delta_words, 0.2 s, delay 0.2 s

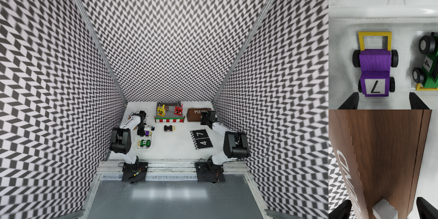R 382 788 539, 0 67 74, -2 74 -67, 81. L -212 827 391, -1 100 -4, -2 -4 -100, 64. Camera 896, -1 77 63, 100 1 0

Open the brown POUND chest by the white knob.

R left 2 up 10 away 13 tipaway 2 tipright 1 close 1 L right 3 down 24 away 11 tipaway 2 cw 1 tipright 1 close 1
